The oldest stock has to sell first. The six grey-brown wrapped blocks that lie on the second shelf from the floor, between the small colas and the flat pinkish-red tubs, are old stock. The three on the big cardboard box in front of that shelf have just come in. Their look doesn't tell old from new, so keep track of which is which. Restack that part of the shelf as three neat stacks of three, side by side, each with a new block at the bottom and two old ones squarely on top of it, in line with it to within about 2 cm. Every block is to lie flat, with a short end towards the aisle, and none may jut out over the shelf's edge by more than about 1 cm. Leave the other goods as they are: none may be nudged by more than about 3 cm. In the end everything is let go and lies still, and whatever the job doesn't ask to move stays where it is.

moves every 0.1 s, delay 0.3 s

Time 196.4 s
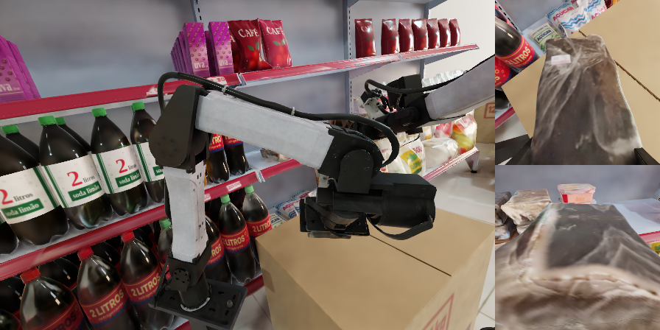C517 R586544415479530593598502522070 L533573347505570571599508485075

L488443570509484494490
L489446562510487494490
L490450556510489495490
L493457544510492497490
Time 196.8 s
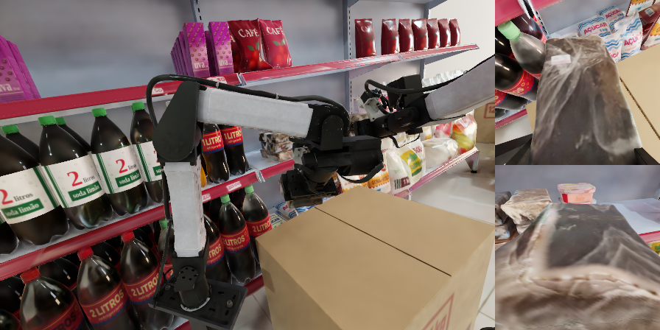C517 R586544415479531593598502522070 L525565370488570570599507511075

L495462536510494499490
L499470525509497500490
L501475520509499500490
L502477515509500500490
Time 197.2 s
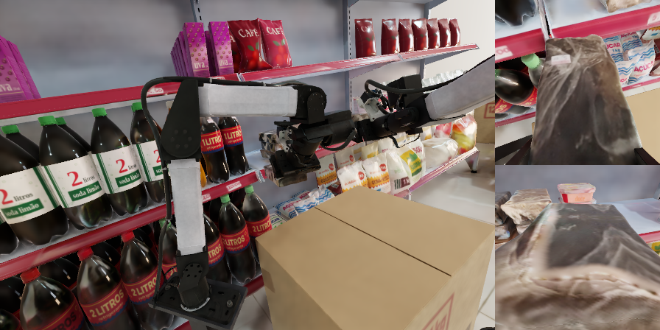C517 R586544415479531593598502522070 L521556385480571568597503526075

L503477513510501499490
L504477512510501499490
L503477512509501499490
L503477512510500499490
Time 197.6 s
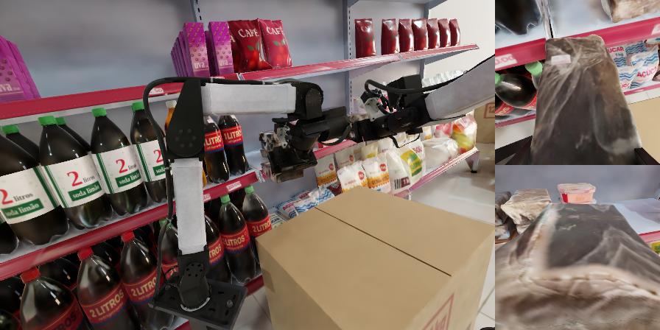C517 R586544415479531593598502522070 L520555388478571567596504528075

L503477511510500499490
L502479511509500499490
L500484509508500500490
L499489507506500501490
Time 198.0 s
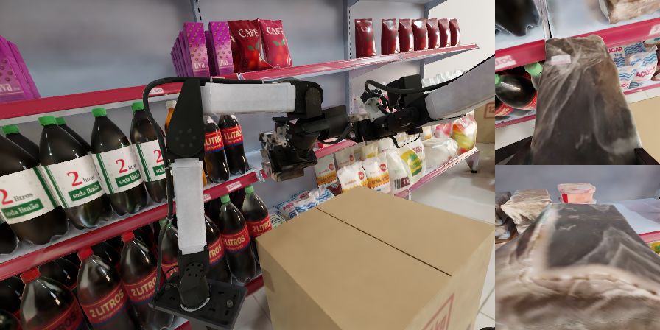C517 R586544415479530593598502522070 L520554388479570568596503527075

L498493505504500501490
L499496503
L499498501
hold
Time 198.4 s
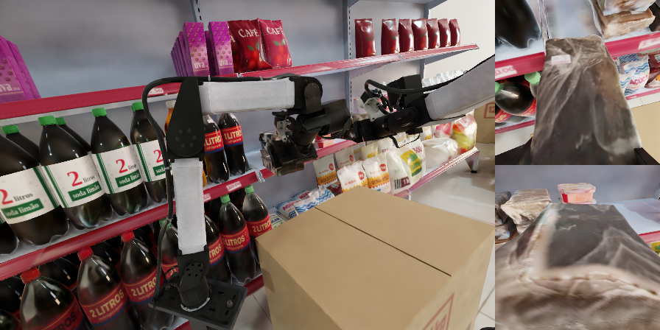C517 R586544415479530593598502522070 L521550390479566572596501527075

hold
hold
L497500504500499500490
L493500509500498500490
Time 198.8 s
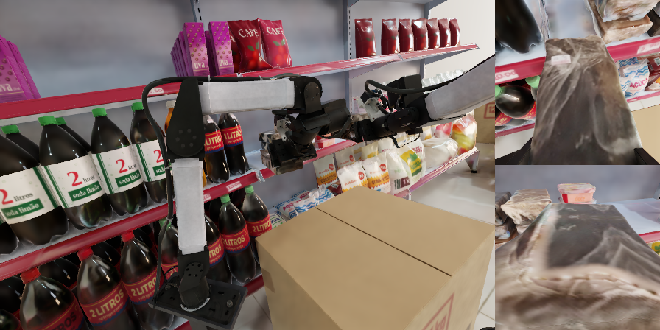C517 R586544415479530593598502522070 L521550391479565573596501527075

L488500523500495500490
L485500534500493500490
L483500543499492500490
L485501546499492501490
L488505546498493501490
L488509544498494502490
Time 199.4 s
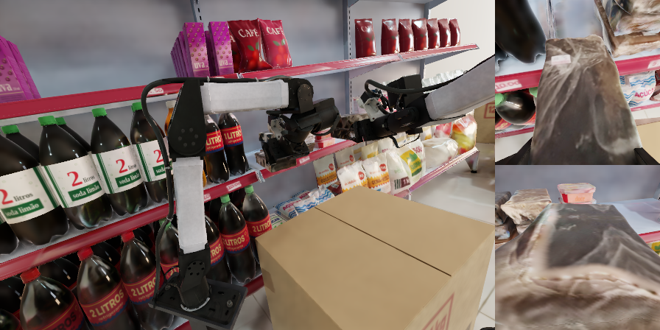C517 R586544415479530593598502522070 L516549399474565572594500534075

L488511542498496501490
L488512541497497501490
L489513536497499501490
L491515533497501500490
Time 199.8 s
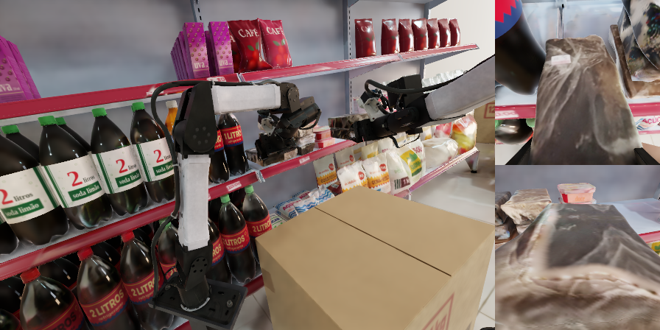C517 R586544415479530593598502522070 L510549416466564569589500545075

L496517523496503500490
L498521515495503500490
L502527506495504501490
L505532501495503501490
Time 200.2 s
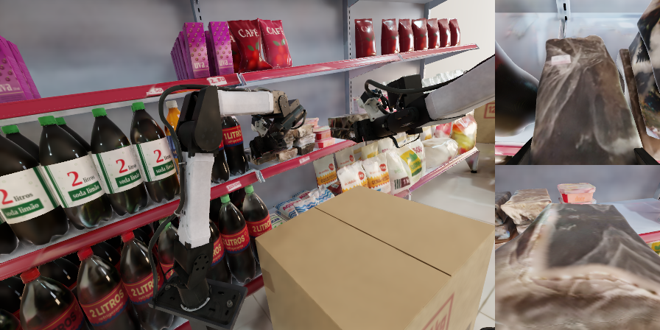C517 R586544415479530593598502522070 L504551429462562568587499549075

L504532496494503501490
L504528496494502500490
L504523496495502500490
L504519496495502500490
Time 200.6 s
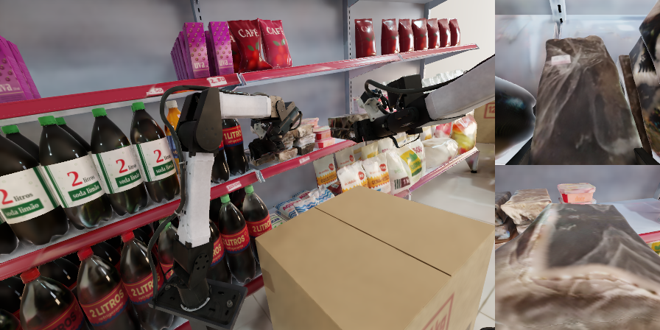C517 R586544415479530593598502522070 L504554433463562569588499548075

L504519496495502500490
L504518496495502500490
L503518496495502500490
L504518496496502500490
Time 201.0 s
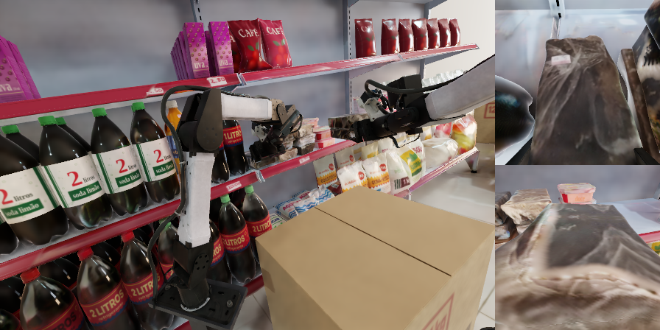C517 R586544415479530593598502522070 L504556433463562569588500548075

L503515496496501500490
L503510497
L502508498
L502508498
L501508498
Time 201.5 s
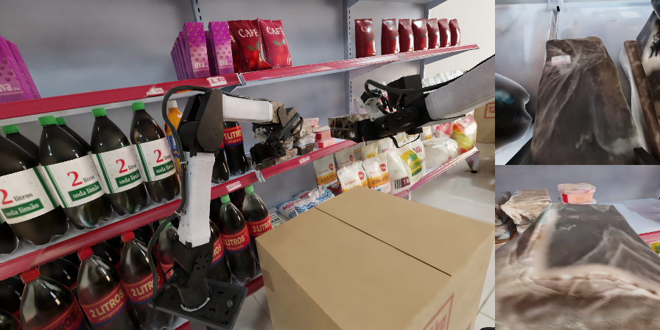C517 R586544415479530593598502522070 L504558433463563568588501547075

L501508498
L501508498
L501507498
L501507498
L501507498
L501507498
L501507498
L501507499
L501501500498500499518
L501496501498500499518
L502494501498501499516
L504484503502501497500
L509482501503501496500
